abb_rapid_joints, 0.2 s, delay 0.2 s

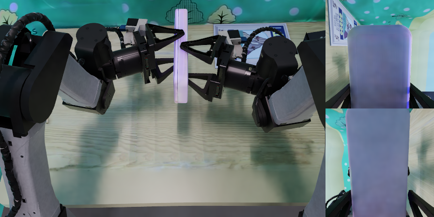R joints 11 110 36 73 -59 90, 358 -12 149, 33 94 -1, -2 0 -100, 92. L joints -11 115 45 68 58 -90, 396 5 151, 35 -94 -1, 2 -1 100, 82. Camera -109 -3 690, 55 6 -84, 3 -100 -4
T_ROB_R: MoveAbsJ [11.2,110.3,35.6,73.2,-59.2,90.1], vmax, fine, tool0;
T_ROB_R: g_MoveTo 91.9;
T_ROB_L: MoveAbsJ [-11.4,114.7,44.7,68.4,58.3,-89.5], vmax, fine, tool0;
T_ROB_L: g_MoveTo 81.5;

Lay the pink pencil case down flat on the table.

T_ROB_R: MoveAbsJ [-1.5,99.2,39.4,31.6,-73.7,56.7], vmax, fine, tool0;
T_ROB_R: g_MoveTo 93.2;
T_ROB_L: MoveAbsJ [-11.7,109.7,45.5,45.3,56.6,-75.4], vmax, fine, tool0;
T_ROB_L: g_MoveTo 70.8;
